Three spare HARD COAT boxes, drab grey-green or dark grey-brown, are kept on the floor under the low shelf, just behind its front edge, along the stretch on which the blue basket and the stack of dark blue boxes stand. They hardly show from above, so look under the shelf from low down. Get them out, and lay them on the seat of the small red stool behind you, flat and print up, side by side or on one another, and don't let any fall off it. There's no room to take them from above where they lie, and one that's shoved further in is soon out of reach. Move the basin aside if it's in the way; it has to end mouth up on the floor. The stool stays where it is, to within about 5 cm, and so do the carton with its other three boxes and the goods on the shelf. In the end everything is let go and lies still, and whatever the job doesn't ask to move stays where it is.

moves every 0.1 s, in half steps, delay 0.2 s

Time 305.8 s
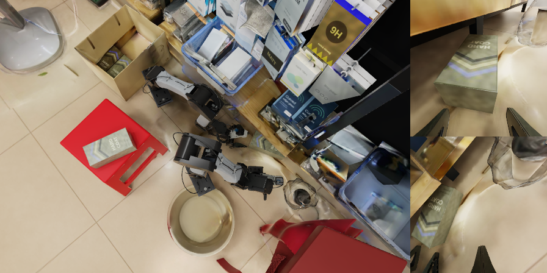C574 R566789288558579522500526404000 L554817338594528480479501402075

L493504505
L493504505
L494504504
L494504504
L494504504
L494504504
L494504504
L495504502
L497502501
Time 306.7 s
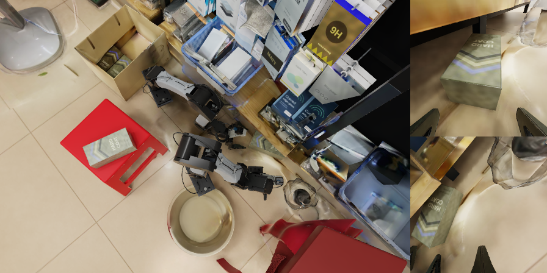C574 R566789288558579522500526404000 L554817339594528481480501402091

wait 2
L507500504
L517500506
L528498507
L536498505
L541496498
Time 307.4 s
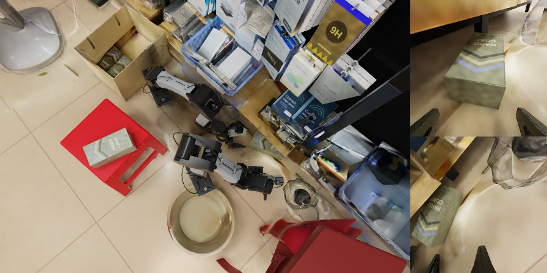C574 R566789288558579522500526404000 L554818341594528482481501402091

L540496496
L540498496
L538498495
L538500488502506496500
L533498483501508494500
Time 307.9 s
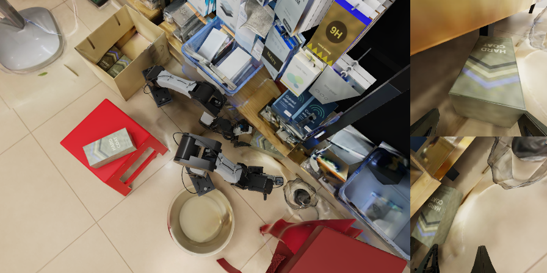C574 R566789288558579522500526404000 L561817342594528483482499402091

L529500483501508494500
L520500487503508495500
L518498487503508495500
L519496485503508495500
L522494482502508492500
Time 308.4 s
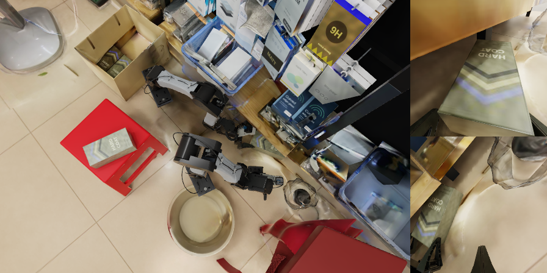C574 R566789288558579522500526404000 L565818340595526480480499402091

L523492480500508491500
L517494484502508492500
L513494488503506495500
L511492492503506495500
L513492493502504496460
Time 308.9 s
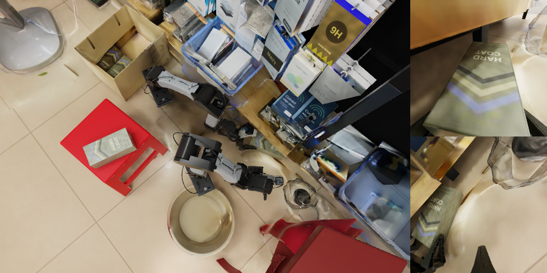C574 R566789288558579522500526404000 L567818338595523478478499403091

L513492493502504496460
L511492492502504496460
L511492492502504496460
L511492492502504496460
L511492492502504496460
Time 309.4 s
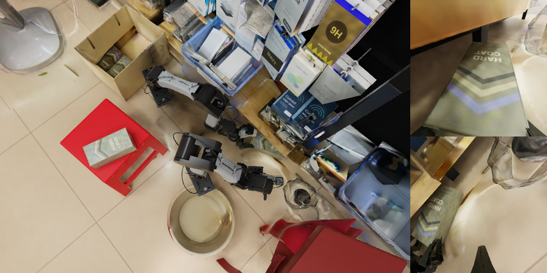C574 R566789288558579522500526404000 L567818338595523478477499403074

L511492492502504496490
L511492492502504496490
L510492494
L505494494
L504494496
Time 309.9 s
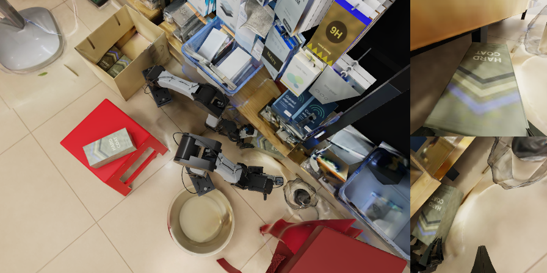C574 R566789288558579522500526404000 L568818338595523477477499403073

L502494496
L502494496
L501494498
L501494498
L501494498
L501494498
L502494496
L501494498
L501494498
L501494498
L475482492499508502490
L449470486500516504490
L427456486501524507490
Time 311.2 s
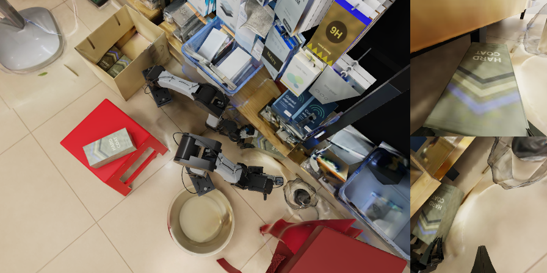C574 R566789288558579522500526404000 L568818337595522476476500403073

L421440483501528507490
L424426478498530504490
L448426474496524498490
L454412475493524496490
L453396478491526496490
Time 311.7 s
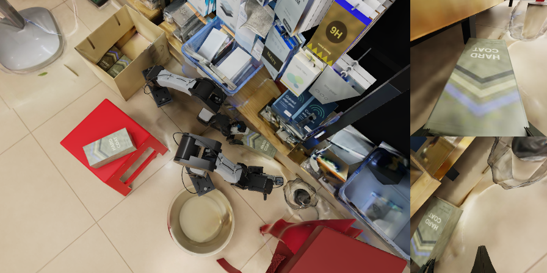C574 R566789288558579522500526404000 L555817340589532468465501406072

L446382482491528496490
L467390481489522490490
L468390488489522490490
L462394501490522493490
L453388510489524495490
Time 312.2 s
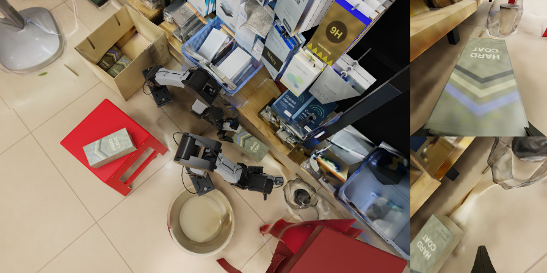C574 R566789288558579522500526404000 L542808339580538453450499414072

L469398504488520492490
L466400505487522491490
L459402511487524494490
L447398516489526495490
L461406507489522490490
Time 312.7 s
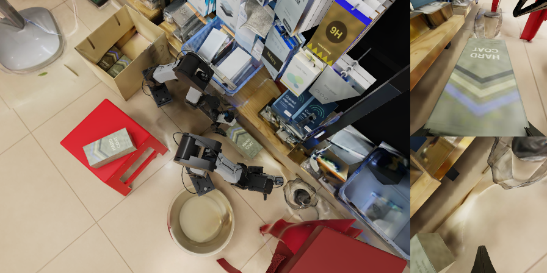C574 R566789288558579522500526404000 L533796343572540443439496421072

L459404506486524488490
L452408512487526491490
L440406521486528493490
L453416508486526488490
L450416506485528486490
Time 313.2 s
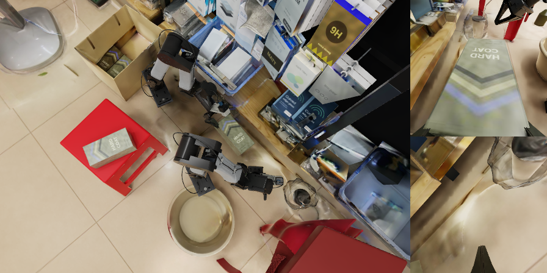C574 R566789288558579522500526404000 L524785349563541434431491428072

L438422512485530490490
L427418521484530492490
L448428505484526487490
R498504513496492498500 L445428502483528485490
R495508527493484496500 L431436508485530490490
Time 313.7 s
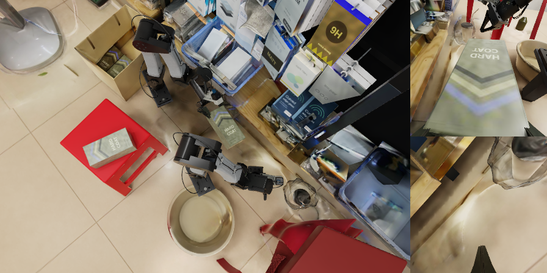C574 R566789288558579522500526404000 L515774355555537425424486437072

R494512535489480495500 L424432513483530489490
R482524554483470494500 L419424509479534483490
R473532567479462494500 L413428503479536485490
R467534575475456492500 L402434500478538487490
R466534572471456490500 L400434495477540484490
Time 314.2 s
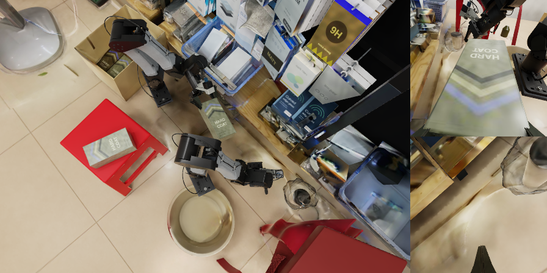C574 R567789293559577524510523403000 L507765359549531419418483445072

R464534572471456490500 L399434487474540480490
R461536568470456489500 L400432481473540478490
R464532558471462490500 L399430474472542479490
R465530547474466494500 L399430469475544483490
R469526540477470493500 L406424469476542481490
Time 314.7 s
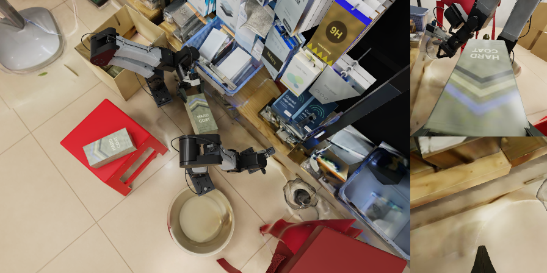C574 R563793312558575532544504410000 L490756361536521409411479460072

R470524537478472491500 L418406468478542473490
R469524536478472491500 L420396467478544473490
R467524535477472493500 L415396464478546482490
R473520522482480496500 L430418474481538488490
R473518522481480493500 L427420477482538491490
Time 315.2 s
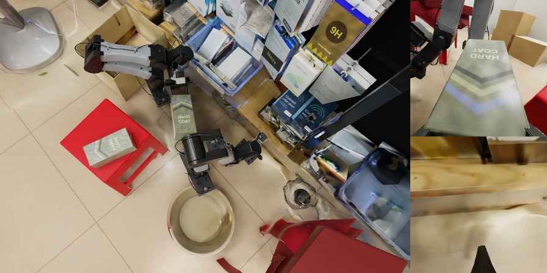C574 R559796323556575535562490422000 L475746356519513403404481478072

R471520526482478491500 L420420476484540496490
R466522532479474492500 L412412474485546495490
R470520519482482496500 L427424481484538496490
R468520529479476489500 L422430486487538500490
R463520542477468484500 L411432486487542503490
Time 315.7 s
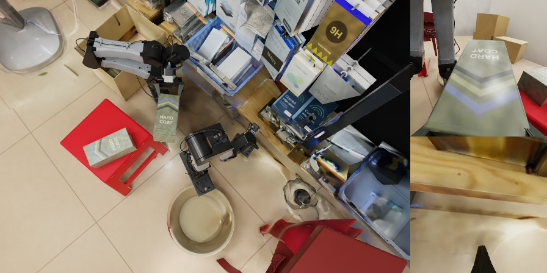C574 R554798331554575538573481435000 L464735351501509400401486498072

R466522528479476489500 L425442489489536504490
R464522527477474488500 L420446494490536506490
R462520537475470483500 L411450494492540507490
R452524552472462479500 L395450495495548506490
R453522553471462477500 L393462500499548515490
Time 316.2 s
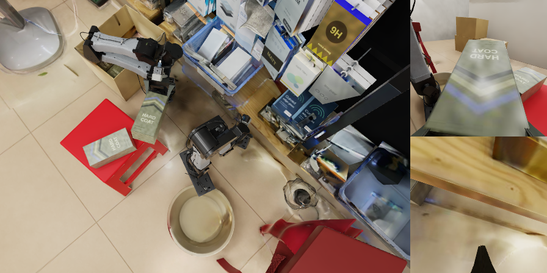C574 R550800339553574541581470450000 L455728349485506401402490514072

R457520555472462475500 L401480502505546521490
R465512561476464472500 L409490503507542517490
R469508567478464469500 L415504504510538516490
R467508566480464468500 L420512503508534511490
R466510563480466468500 L426524496506532505490
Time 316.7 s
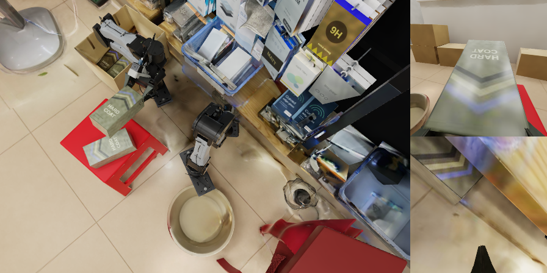C574 R538805352548575544587455482000 L433719348450502413413497550072

R464512563480466468500 L431534490505530503490
R463510564480466468500 L442548478507522499490
R462510566483466467500 L450560466508514497490
R461512565483468467500 L460570460508506493490
R460514563483468467500 L464574460505502489490
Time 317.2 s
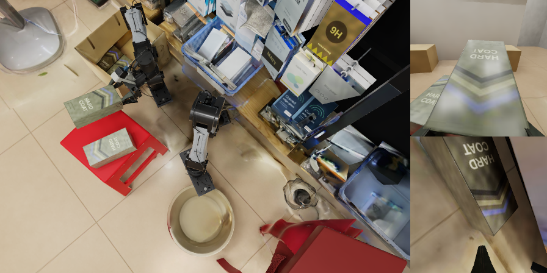C574 R527809368548572550578439513000 L412723350422503438438496578072

R460512563483468467500 L477574466504498487490
R458514562483468467500 L485574472503496486490
R455516558481468466500 L495562484500494487490
R453518557481468466500 L497552492500496487490
R453516557481468466500 L499540497496498489490
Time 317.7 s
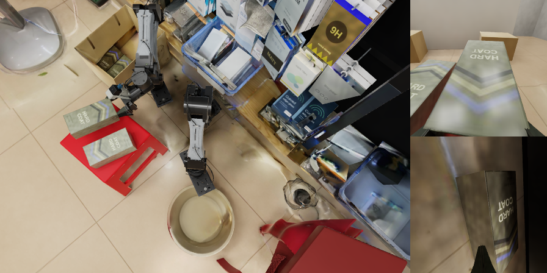C574 R517812383548568555560429536000 L406739344419513443442494581072

R454518560484468465500 L497536501498500490490
R458518562485470463500 L496528503499500493490
R461518559485474463500 L496516504
R477512538488484470500 L496508504
R499508529497500470500 L495506506
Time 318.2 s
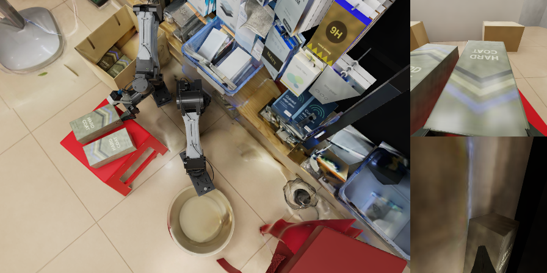C574 R506816397547565560536424554000 L406747343421520442440498580072

R515508523505514469500 L493504505
R529506523512526468500 L493504505497502501521
R535498520516532468500 L493502505497502501521
R535492511515528474500 L495504506499502502517
R531492505513528478500 L495508506
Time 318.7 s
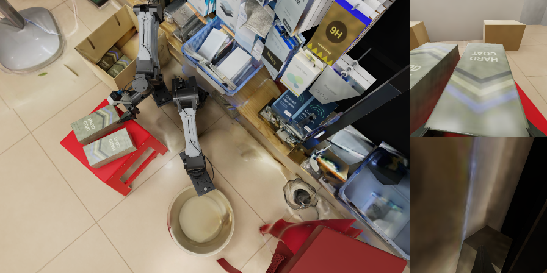C574 R505819404556557560524419554000 L406748343422520441440499580074

R528494503514526480500 L495508506
R524496505513524482500 L495510506
R521496502513524484500 L495510506
R516496499511518487500 L495510506
R516496499511518487500 L496510507
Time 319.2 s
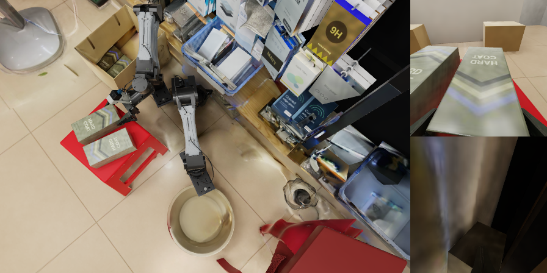C574 R511819407572542554520412543000 L406747343422519441440501580091

R516498499512520486500 L496510507
R513498500511518487500 L495510506
R510498494507514490500 L495510506
R506496492504510493500 L496510507
R505498494503508495500 L496510507
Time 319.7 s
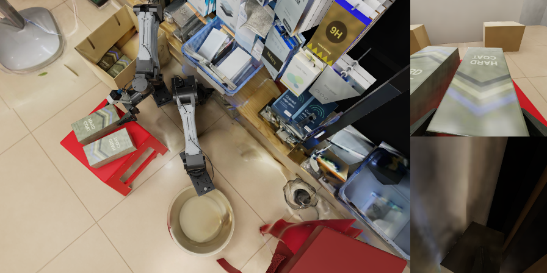C574 R513819409579535550517408536000 L406747343421519441440501580091

R505498494503506495500 L495510506
R505500494503506495500 L495510506
R504500491502506496500 L496512507
R504500491500506496500 L496510507
R504500493500504496500 L496510507
